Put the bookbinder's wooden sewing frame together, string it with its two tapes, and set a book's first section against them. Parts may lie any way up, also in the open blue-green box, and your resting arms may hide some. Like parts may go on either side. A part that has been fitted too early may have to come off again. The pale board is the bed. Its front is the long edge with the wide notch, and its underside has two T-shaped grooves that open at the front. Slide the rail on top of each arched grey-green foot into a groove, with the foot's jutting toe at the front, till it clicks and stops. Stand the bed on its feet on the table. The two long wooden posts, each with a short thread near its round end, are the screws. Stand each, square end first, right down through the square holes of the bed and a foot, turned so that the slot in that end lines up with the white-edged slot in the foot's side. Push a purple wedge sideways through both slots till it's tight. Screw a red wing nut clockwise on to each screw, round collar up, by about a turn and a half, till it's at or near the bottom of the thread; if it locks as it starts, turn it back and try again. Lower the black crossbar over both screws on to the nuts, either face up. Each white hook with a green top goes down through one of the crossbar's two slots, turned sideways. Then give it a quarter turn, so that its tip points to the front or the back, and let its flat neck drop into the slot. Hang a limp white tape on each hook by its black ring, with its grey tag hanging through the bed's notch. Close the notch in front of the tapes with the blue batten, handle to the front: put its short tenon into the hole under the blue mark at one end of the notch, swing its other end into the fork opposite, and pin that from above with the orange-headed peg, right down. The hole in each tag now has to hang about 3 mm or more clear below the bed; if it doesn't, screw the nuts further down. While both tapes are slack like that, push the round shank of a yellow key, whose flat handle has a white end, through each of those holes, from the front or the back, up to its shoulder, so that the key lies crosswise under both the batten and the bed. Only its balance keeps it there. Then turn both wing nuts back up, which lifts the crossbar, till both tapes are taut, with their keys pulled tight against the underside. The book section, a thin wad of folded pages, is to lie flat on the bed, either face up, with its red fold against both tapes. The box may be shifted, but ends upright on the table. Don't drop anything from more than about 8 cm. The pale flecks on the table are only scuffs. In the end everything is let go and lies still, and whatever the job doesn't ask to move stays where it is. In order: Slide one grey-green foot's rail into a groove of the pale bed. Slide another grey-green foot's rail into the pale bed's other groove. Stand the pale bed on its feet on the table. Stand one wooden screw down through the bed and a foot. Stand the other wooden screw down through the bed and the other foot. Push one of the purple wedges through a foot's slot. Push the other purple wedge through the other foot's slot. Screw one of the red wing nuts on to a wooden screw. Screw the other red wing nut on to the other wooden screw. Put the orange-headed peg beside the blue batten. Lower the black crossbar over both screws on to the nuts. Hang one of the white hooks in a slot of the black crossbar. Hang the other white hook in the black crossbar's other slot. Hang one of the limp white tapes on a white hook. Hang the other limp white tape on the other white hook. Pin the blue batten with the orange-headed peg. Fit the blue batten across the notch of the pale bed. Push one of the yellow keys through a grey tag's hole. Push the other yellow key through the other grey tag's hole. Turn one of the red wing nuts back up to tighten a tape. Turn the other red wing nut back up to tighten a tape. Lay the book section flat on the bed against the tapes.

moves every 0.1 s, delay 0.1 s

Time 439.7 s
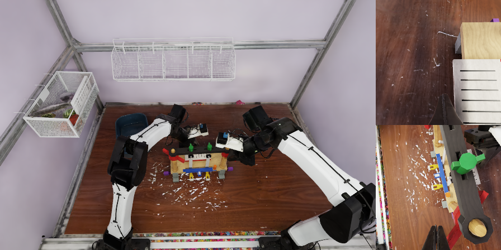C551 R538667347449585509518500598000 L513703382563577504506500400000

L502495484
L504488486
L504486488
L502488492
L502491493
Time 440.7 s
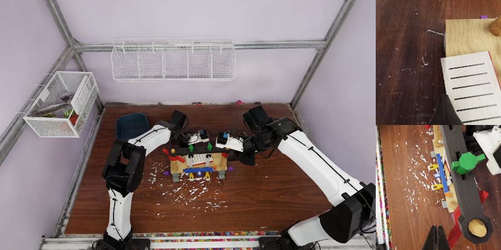C551 R538667347449585509518500598000 L513702376563577506506502400000

L502494486
L502495486
L502495487496501500500
L502496487496501500500
L502496487496501500500
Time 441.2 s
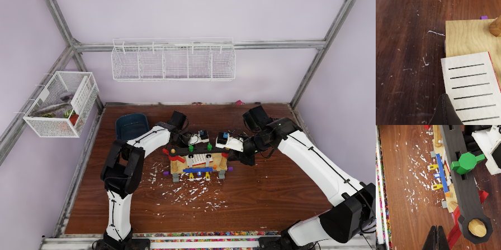C551 R538667347449585509518500598000 L513702376563577507507504400000

L502496487496501500500
L502496487496501500500
L502497489496501499500
L500498497
hold
hold
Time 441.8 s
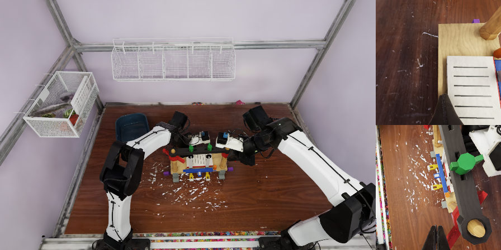C551 R538667347449585509518500598000 L514701373563578505506502400000

hold
hold
hold
hold
hold
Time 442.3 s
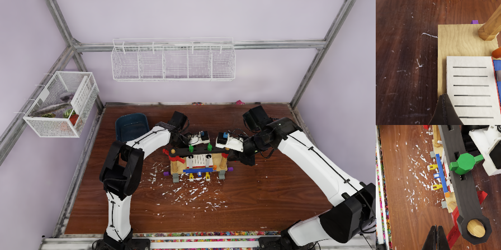C551 R538667347449585509518500598000 L514701373564577504506500400000

hold
R503497500 L498497508
R507495499 L497493515501499501500
R510491499499499500500 L494481522502500500500
R512487498 L492474527503501499500
R511483496 L477471528506501496500
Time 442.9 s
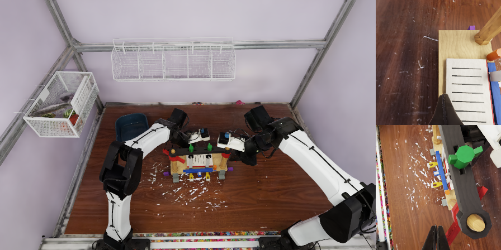C551 R541666347450586509519501598000 L513694375565576503505499400000

R510481494500497502500 L465472525509502494500
R516477489499495504500 L455474519512503493500
R521472486499494505500 L454465516516505491500
R527477485498491508500 L455457511520506490500
R529482484497489509500 L457455508522506489500
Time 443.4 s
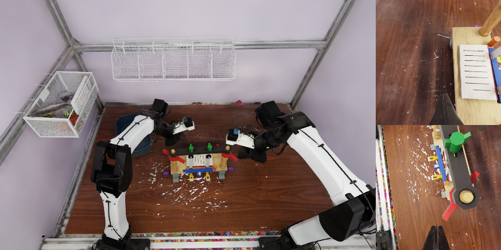C551 R549661346450586507518503598000 L496684381572568508506505400000

R526498489495486512500 L457460503523506490500
R521510495495483514500 L456465500523505491500
R515523501495483516500 L458479496521504493500
R512530503496484517500 L459490493518503494500
R510531501499488519500 L466511491512503497500
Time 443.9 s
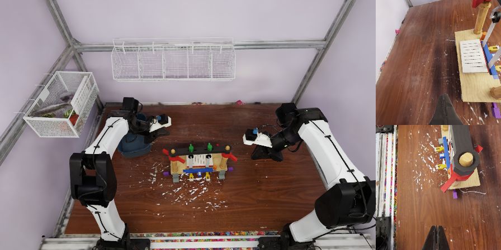C551 R562669347441580493505512599000 L478674378581556519507522403000

R510528501503491522500 L472526491507503499500
R509528503506494523500 L481538489502502501500
R508530508508495523500 L485544487499502503500
R503532513509496522500 L487547485497501504500
R500533516510498521500 L487549484497501504500
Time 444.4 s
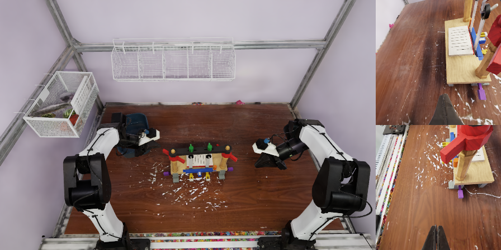C551 R568685347425565489496513599000 L471687369582555515507517402000

R494533519510499518500 L487550481495501504500
R490533521509499515500 L487550480495501504500
R485532522508500512500 L489547478495501505500
R481532521507501511500 L491546475494501505500
R477530518505502509500 L497540478495501505500
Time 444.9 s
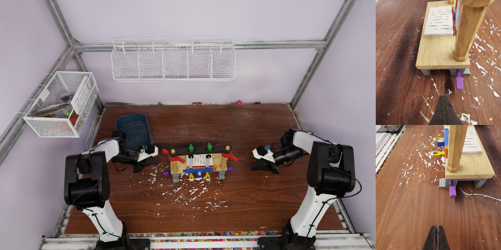C551 R567702354417555491493505600000 L469703357583555507507504400000

R474529516504502509500 L501536483497502506500
R475523514503503508500 L506528492499502506500
R476517512502503507500 L509522499501501506500
R477509509501503506500 L507516504501501505500
R476503507500503506500 L501512507502500505500
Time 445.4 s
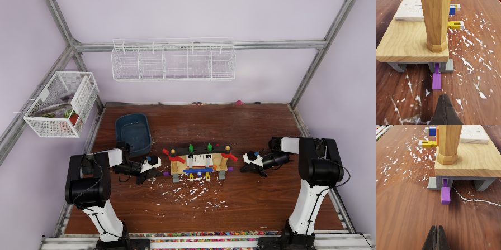C551 R558712357415552494492499600000 L472710349583556502505498400000

R482499505498503505500 L496509510503499505500
R489497503497503505500 L495509508502499505500
R494494503498503505500 L495509507502499505500
R495494501497502505500 L495509506502500505500
R496494500497502504500 L496508505502500504500
